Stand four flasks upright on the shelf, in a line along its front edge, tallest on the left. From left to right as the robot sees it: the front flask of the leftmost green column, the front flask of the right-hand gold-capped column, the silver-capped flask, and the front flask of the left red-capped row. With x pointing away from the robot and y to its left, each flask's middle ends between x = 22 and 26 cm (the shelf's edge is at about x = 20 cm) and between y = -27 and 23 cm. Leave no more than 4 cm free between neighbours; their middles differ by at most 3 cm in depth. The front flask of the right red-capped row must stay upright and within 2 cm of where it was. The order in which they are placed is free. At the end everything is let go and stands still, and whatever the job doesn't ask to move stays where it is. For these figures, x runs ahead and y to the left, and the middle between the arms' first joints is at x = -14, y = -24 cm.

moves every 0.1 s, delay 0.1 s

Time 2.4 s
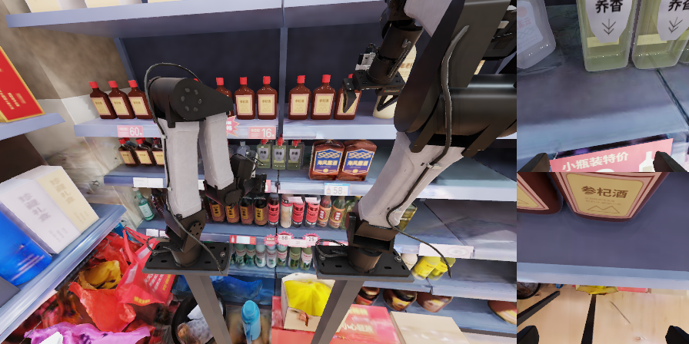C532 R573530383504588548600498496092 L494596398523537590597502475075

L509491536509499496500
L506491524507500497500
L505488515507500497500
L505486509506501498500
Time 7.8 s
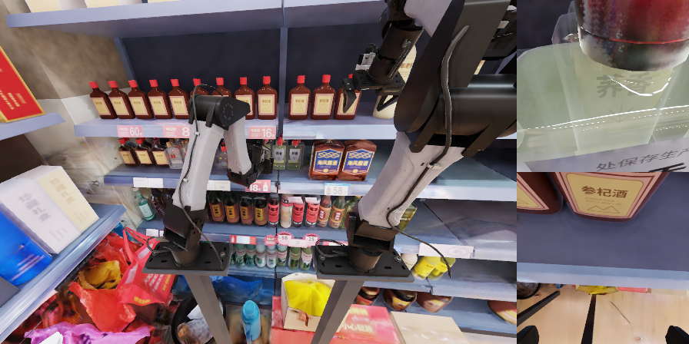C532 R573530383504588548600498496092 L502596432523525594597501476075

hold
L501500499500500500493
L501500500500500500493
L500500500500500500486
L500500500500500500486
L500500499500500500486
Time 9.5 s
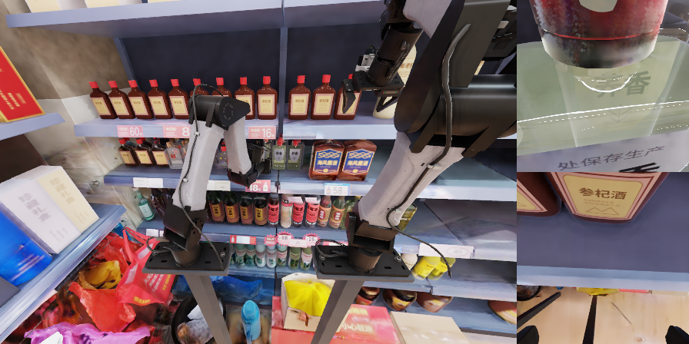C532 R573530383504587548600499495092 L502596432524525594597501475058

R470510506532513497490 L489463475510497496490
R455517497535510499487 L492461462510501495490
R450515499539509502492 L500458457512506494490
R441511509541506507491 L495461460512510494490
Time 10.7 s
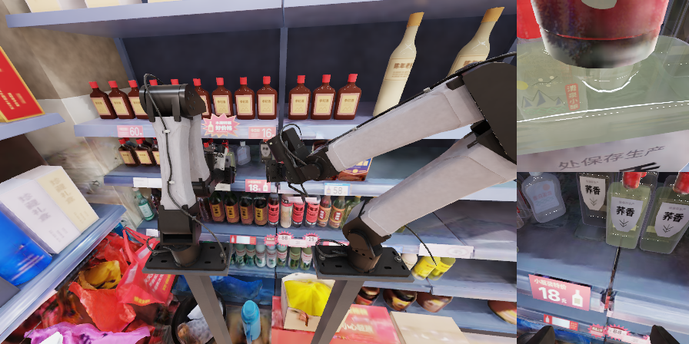C532 R514579381489547588599501512069 L463596413527530591596496473058

R467515516514507504500 L441484500506507498490
R459519519511507499500 L440484504506507499490
R446519524509507496500 L438485506506506499490
R430503533511507500500 L437485507507506500490
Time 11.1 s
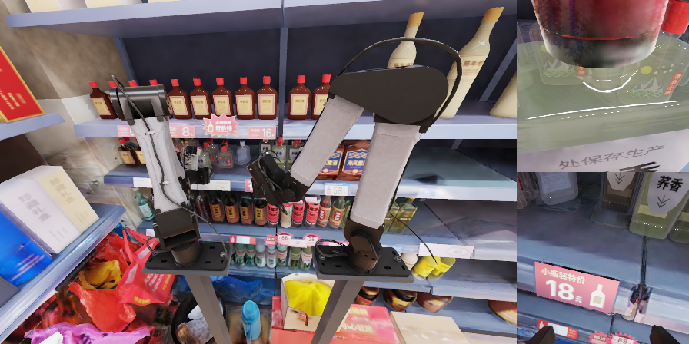C532 R503593384493544590599492512069 L437595413524529593597492478058

R425493536512508502500 L437488507506505501490
R427489536512509502500 L438488507506504502490
R430494534510510499500 L439486508506504503490
R434502531507509495500 L451486508506504505490
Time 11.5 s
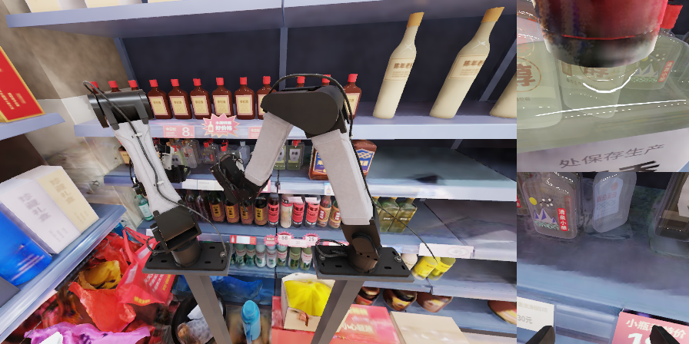C532 R475594395495534594600495508069 L411594415519526595598492482058

R436509528504508492500 L461487508506504507490
R435511529503506493500 L479496505504505506490
R434512531502504495500 L490504504502505505490
R453512534501503496500 L498508502501505503490
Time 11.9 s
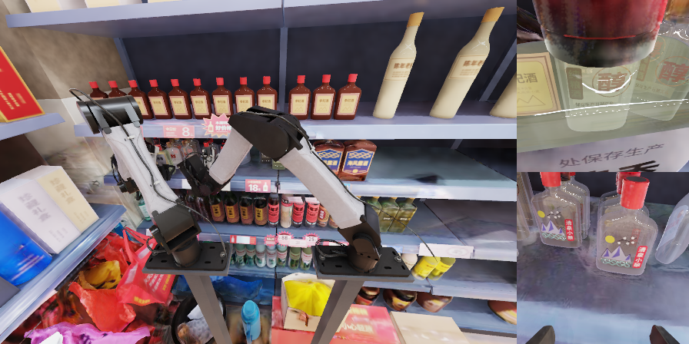C532 R449594406498527596600497503069 L397594417516525596599497484058

R472513536499503496500 L501508502501505502490
R491511534498504496500 L502503502501504502490
R499508535499505497500 L502502500501503501490
R504508525499504497500 L503502499
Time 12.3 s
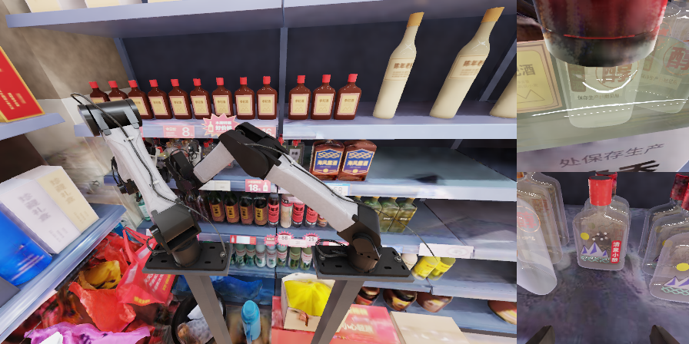C532 R436594415498525597600501501069 L396596417518525595598499482058

R504511513498502496500 L503502499
R502513503497500495500 L503502499
R500513501497500495500 L503502499
R499512500498499496500 L503502499
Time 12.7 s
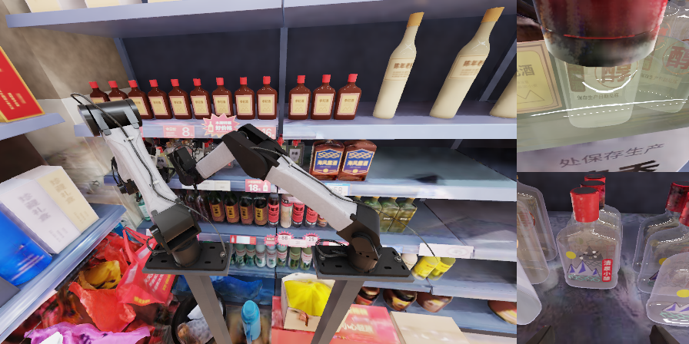C532 R438593422503525597600501497069 L396596417518525595598500481058

R498511500498499497500 L503502499
R499511500498499497500 L502502498
R499511500498499497500 L502502498
R499511500499500497500 L502502499
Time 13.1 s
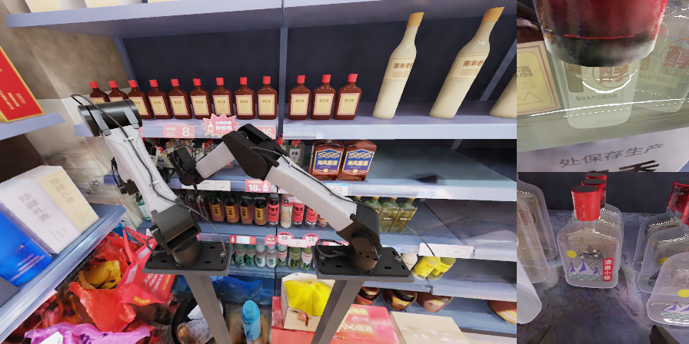C532 R437593422502525597600501497069 L396596417519524595598501480058

R499511500499500497500 L502502499
R499511500499500496500 L501502499
R500511501499500497500 L501502499
R500510501499500497500 L501502499
R500510501499500497500 L501502499
R499510500499500497500 L501502499
R499510500499500497500 L501502499
R499510500499500497500 L501502499
R500510501499500497500 L501502499
R500510501499500497500 L501502499
R500509500499500497500 L501502499
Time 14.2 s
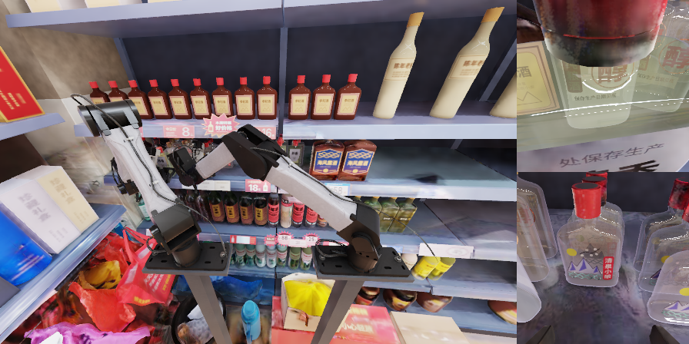C532 R437594422502525597600501497069 L396596417520524595598500480058

R499506500499500497500 L501502499
R499505500 L501502499
R500505501 L501501499
R500506500 L501501499
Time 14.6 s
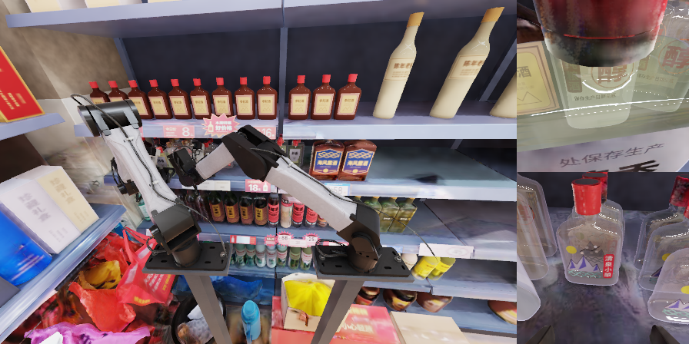C532 R437594422502526597600501497069 L396596417520524595598500480058

R500507500499500497500 L501501499
R500507500499500497500
R500506500499500497500 L501502499
R500506500499500497500 L501502499
R500507500499500497500 L501502499
R500507500499500497500 L501502499
R494511506500495496500
R488515512500490494500
R488516522500490495500
R491512529500493497500
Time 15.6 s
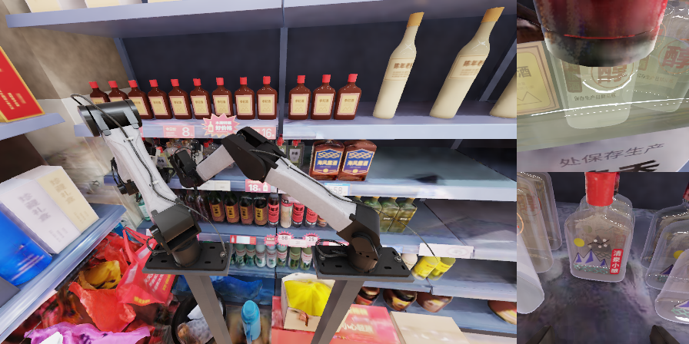C532 R435597422499526596600496502069 L396596417520524595598500480058

R496502536502497500500
R500500537502499500500
R501503529
R500506520
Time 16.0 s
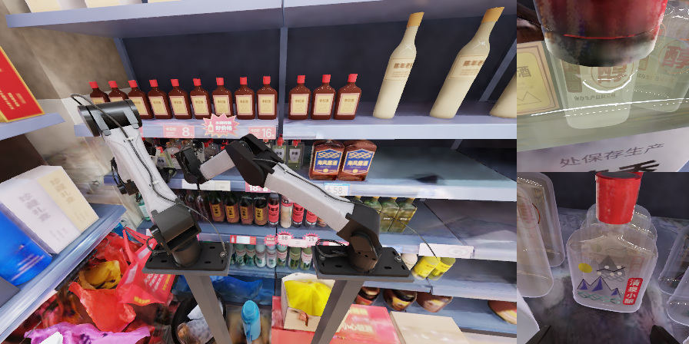C532 R434597433496524597600498504069 L396596417520524595598500480058

R499509514498498496500
R498511512497498495500
R500513513496498495500
R503515514495499494500
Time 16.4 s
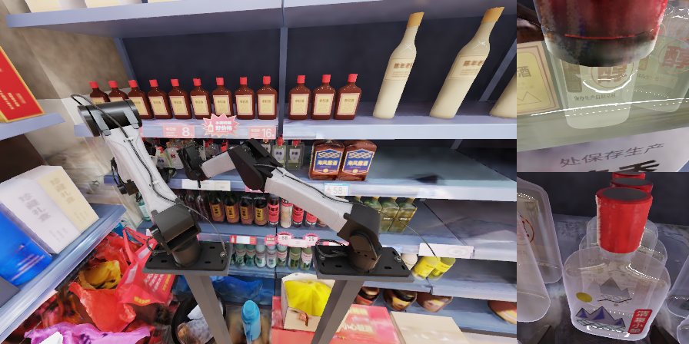C532 R433597438496523597600499505069 L396596417520524595598500480058

R503510516498500497500
R502503517501500500500
R501504512
R501506506
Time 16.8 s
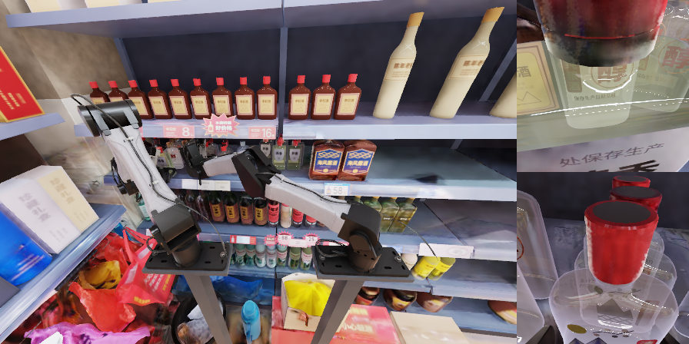C532 R433597442496523597600500504069 L396596417520524595598500480058

R501507502498499497500
R500508501498499497500
R500507501498499498500
R500507501
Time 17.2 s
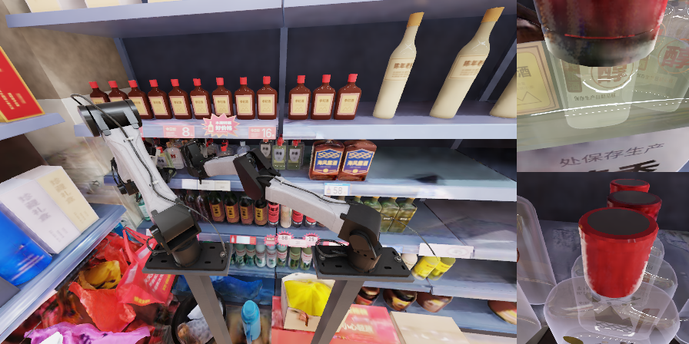C532 R433596443496522597600500504069 L396596417520524595598500480058

R501508501
R501507501
R501507501
R501507501
R501507501
R501507501
R501507501
R501507503499498498500 L500500500499500499519
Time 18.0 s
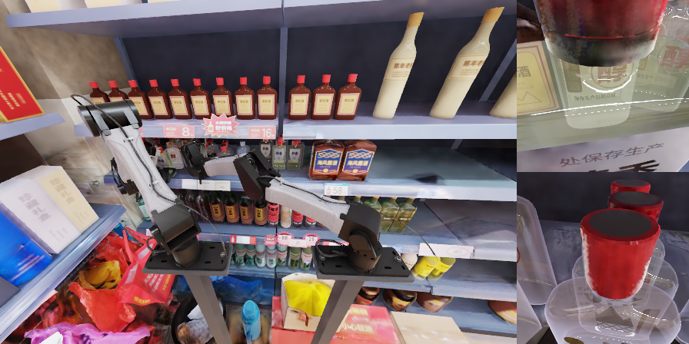C532 R433596443496523597600500504069 L396596417520524595598500480058

R501507504499497498500 L500500500499500499519
R501506504 L500499500500500500514
R500498504 L496491504504500504500
R501497503500499499493 L499496493500502504500
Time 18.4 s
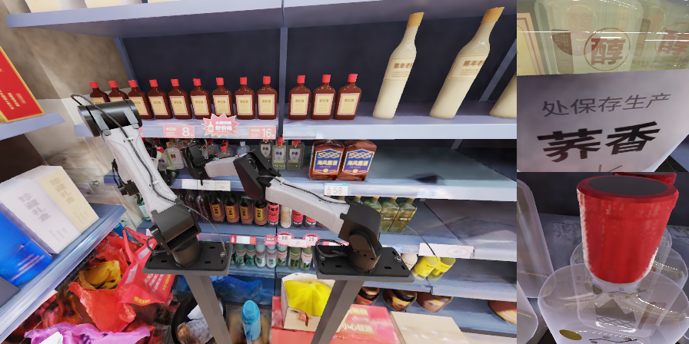C532 R433599444495524597600499505069 L398599416521527594598494480076

R501497503500499499493 L502503481496505503500
R501497502500500499486 L498499472495503503500
R501497502500500499486 L493493466494501502500
R501497502500500499486 L487486471497498504500
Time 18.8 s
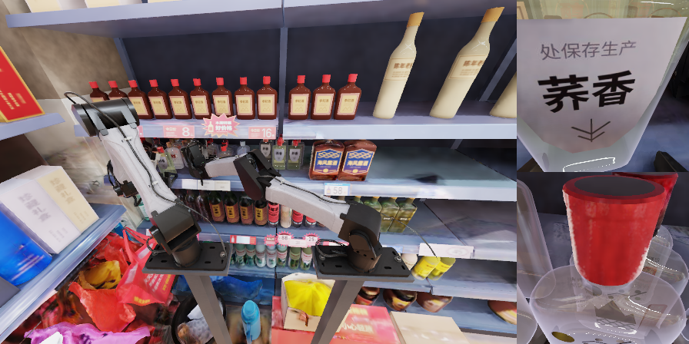C532 R433599444495524597600499506062 L398600410523530592597495477076

R501497502501500499486 L482480479500497506500
R501497502501500499493 L486479491503499508500
R501497502501500499493 L489475501505501510500
R501497502501500499493 L492474506507502511500
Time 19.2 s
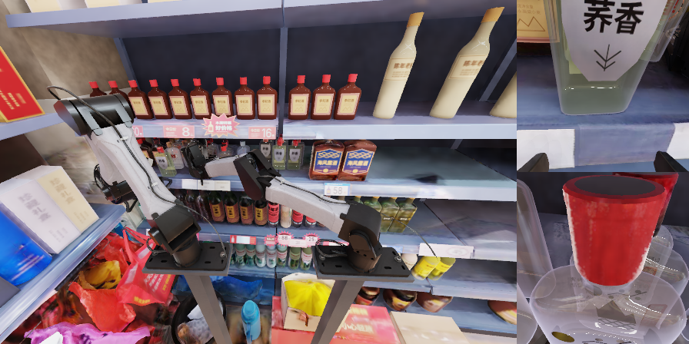C532 R433599444495524597600499506061 L396602402521536591598488482076

R501497502 L491474507507502511500
R501497502 L490473508508502512500
R501497502 L490473508508502512500
R501497501 L490472509508502512500
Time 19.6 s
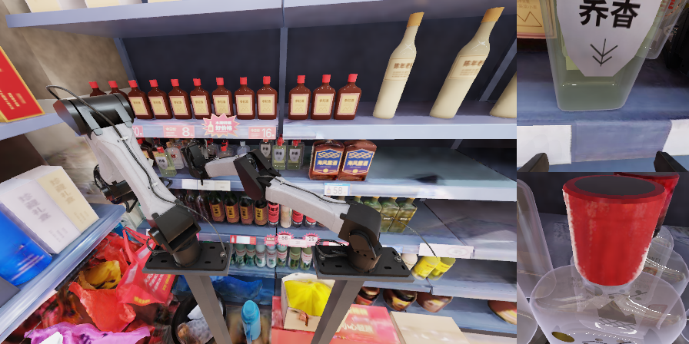C532 R433599444494524597600498506061 L396602401522537590597487482076

R501497501 L490472509508502512500
R501498501 L489472509508502512500
R501498501 L489472509508502512500
R501498501 L489472509508501512500
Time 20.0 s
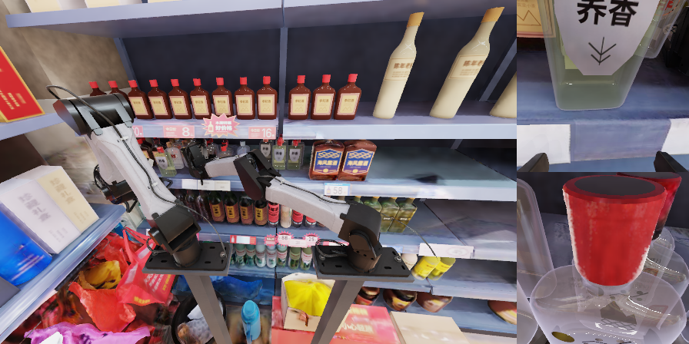C532 R433599444494524597600498506061 L397602401522537590597487482076

R501498501 L489471509509501512500
R501498501 L488471510509501512500
R500500500 L500500500500500500500
hold
hold
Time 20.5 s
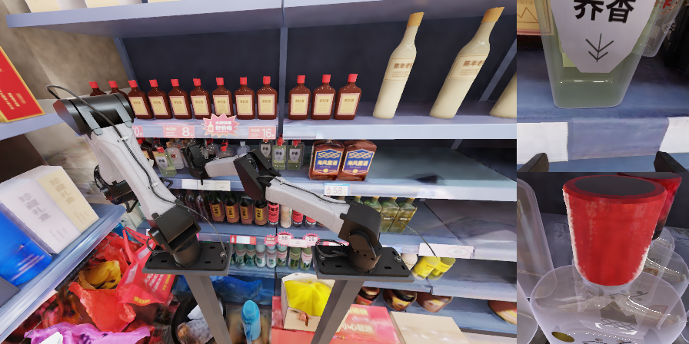C532 R433599444494524597600498506061 L398603400523538590597485482076

L495494504502500503500
L493491505504500505500
L492491506504500505500
L492491506504500505500
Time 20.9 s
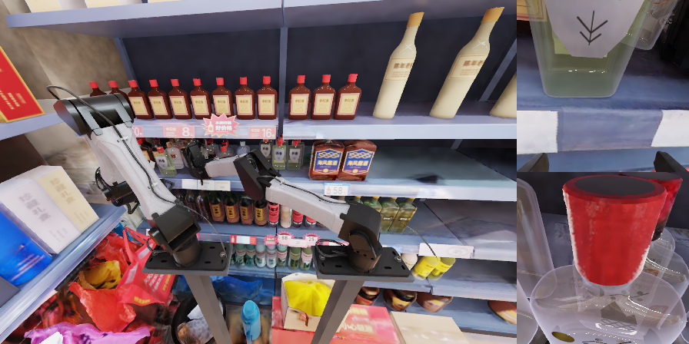C532 R433599444494524597600497507061 L399604399524539589597482482076

L492491506504500505500
L494493504503500504500
L498498501501500501500
L500500500500500500500
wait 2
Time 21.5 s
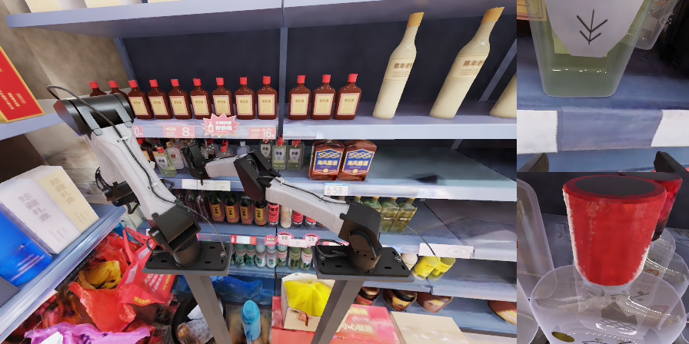C532 R433599444494523597600497507061 L399605399524539589597482482076

L499499501
L498498501
L498498501
L498498501
L498498501
L498498501
L498498501
L498498501
L498498501
L498498501
L498498501
L498498501
R501483498505501504490 L498498501
R502466496511503508490 L498498501
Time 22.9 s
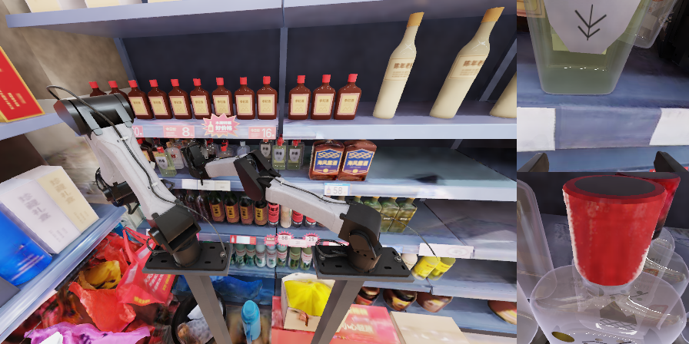C532 R433599444494523597600499506061 L399605399524539589597481482076

R503466483509503505490 L499498501
R503467471506502503490 L499498502
R501469460503501502490 L499498502
R496470452503499502490 L499498502
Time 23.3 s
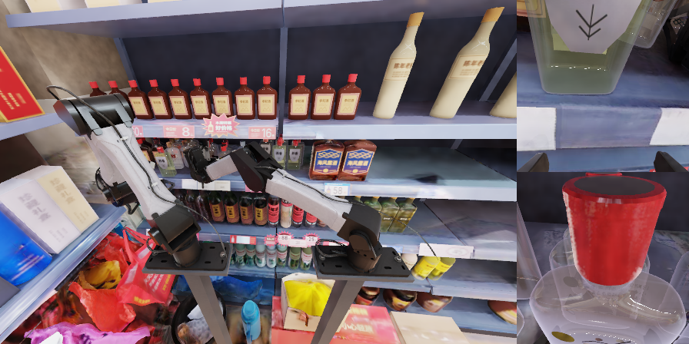C532 R437598441499518598600500501061 L399605399524539589597481482076

R488466448504496504490 L499498501
R483462446505494507490 L499498502
R490458450506489509490 L499498502
R500455454506486509490 L499498501
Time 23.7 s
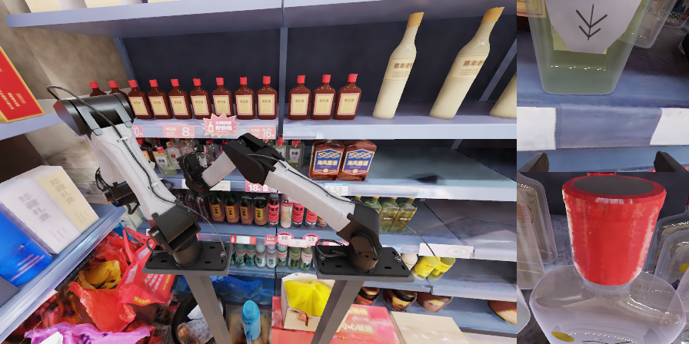C532 R437598425497517599600499503061 L399605399524539589597481482076

R528456469506486508490 L489483506504491509493
R546454483506486509490 L479469510508482518493
R558453492506486509490 L486460508509476520486
R563453498507486509490 L493450508511474521489
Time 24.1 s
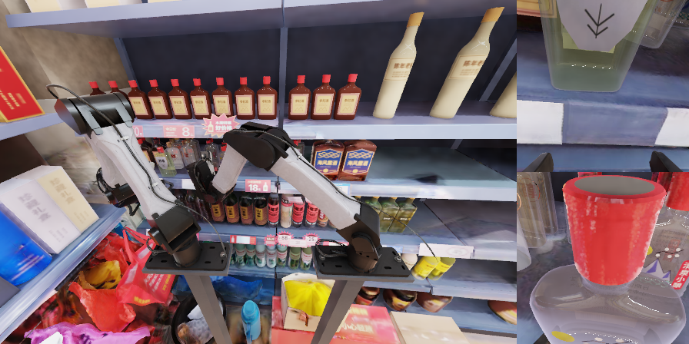C532 R449598413487519597599496513061 L398604398515540590598485491068

R562453499508485510490 L500452509511473517490
R558453495509483510490 L501459508511471513495
R553453491509481509490 L503470507510470509500
R551453490509479509490 L505476506509470506500
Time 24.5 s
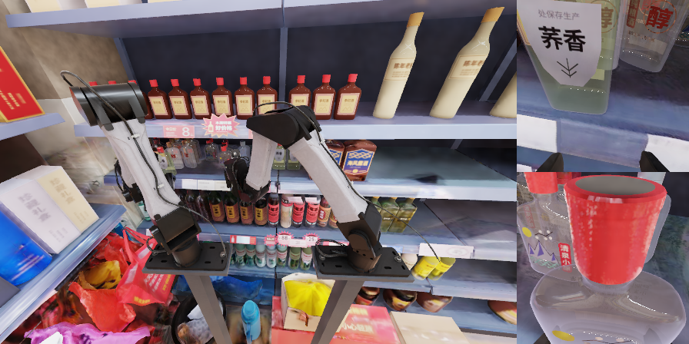C532 R477598413482522596598495520061 L404597399492538592599497510056

R551457489509478508490 L505478506509471506500
R550459488509478507490 L502477505510471506500
R557464489508483506490 L499478504510471506500
R563468490506487505490 L498481502509470505500
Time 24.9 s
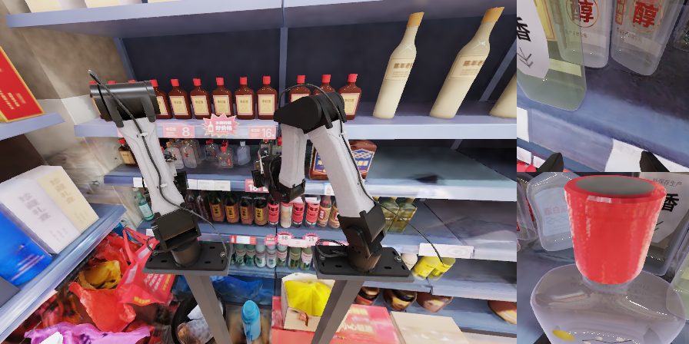C532 R499598412475525593596496527061 L412598401477539589597499525056

R556479492504491504490 L498487501506470504500
R545489493501494502490 L499493499505470503500
R522494494501493501490 L499495499504470503500
R510500492499493500490 L500497502503471504500
